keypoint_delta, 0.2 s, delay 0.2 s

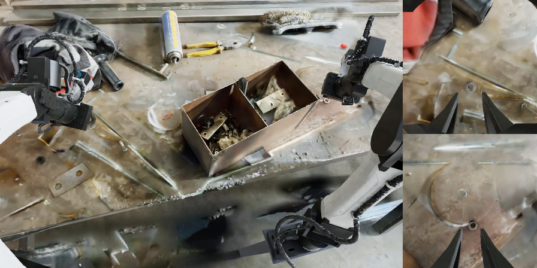R 434 652 486, 14 89 43, 95 0 -31, 31. L -308 653 379, 11 92 36, 96 -1 -26, 40. Camera 700, 3 89 46, 100 -4 0

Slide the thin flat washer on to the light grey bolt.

R500500500495500501504500499 L500516500505499501496499504
